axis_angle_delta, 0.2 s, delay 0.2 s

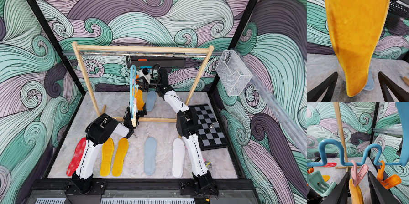R 530 58 304, 9 100 0, 100 -9 2, 38. L 511 49 111, 99 -17 0, -16 -97 20, 90. Camera -126 -64 877, 65 1 -76, 1 -100 -1

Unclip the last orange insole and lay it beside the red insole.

right rotation: 0.34 -0.94 0.03 0.2
left position: 0.2 0.1 0.5; rotation: -0.15 -0.14 0.98 6.2; gripper: 9.1
